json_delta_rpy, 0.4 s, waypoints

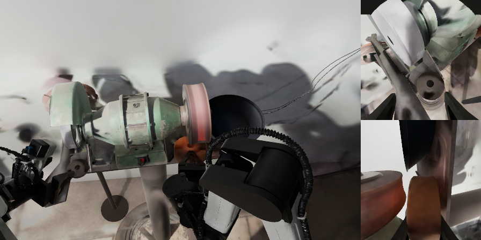R 335 -72 43, 94 -21 -27, -26 6 -96, 34. L 346 257 98, 66 -58 -49, -69 -72 -7, 68. Camera -74 43 765, 60 -12 -79, -20 -98 0

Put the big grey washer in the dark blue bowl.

{"right": {"position": {"x": 1.9, "y": 0.1, "z": 4.6}, "rotation": {"roll": 1.0, "pitch": -1.3, "yaw": -0.5}, "grip": 0.00}, "left": {"position": {"x": -11.0, "y": -6.5, "z": -11.7}, "rotation": {"roll": -2.7, "pitch": 4.1, "yaw": 0.2}, "grip": 0.74}}
